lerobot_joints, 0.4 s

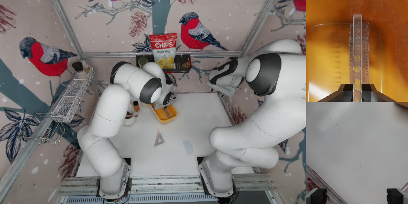R joints -26 0 12 -142 0 141 -103, 459 -415 210, 0 1 -100, 72 70 1, 73. L joints -47 34 10 -121 -12 154 -8, 459 -33 44, 0 1 -100, 41 -91 -1, 10. Camera -210 69 894, 65 0 -76, -1 -100 -1
{"right_j1.pos": -26.1, "right_j2.pos": -0.4, "right_j3.pos": 12.5, "right_j4.pos": -141.8, "right_j5.pos": 0.5, "right_j6.pos": 141.5, "right_j7.pos": -103.2, "right_grip.pos": 94, "left_j1.pos": -47.0, "left_j2.pos": 34.3, "left_j3.pos": 9.7, "left_j4.pos": -120.7, "left_j5.pos": -12.0, "left_j6.pos": 154.0, "left_j7.pos": -7.7, "left_grip.pos": 13}

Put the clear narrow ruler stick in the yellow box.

{"right_j1.pos": -26.1, "right_j2.pos": -0.4, "right_j3.pos": 12.5, "right_j4.pos": -141.8, "right_j5.pos": 0.5, "right_j6.pos": 141.5, "right_j7.pos": -103.2, "right_grip.pos": 95, "left_j1.pos": -46.5, "left_j2.pos": 35.7, "left_j3.pos": 9.2, "left_j4.pos": -120.1, "left_j5.pos": -12.5, "left_j6.pos": 155.0, "left_j7.pos": -7.3, "left_grip.pos": 9}
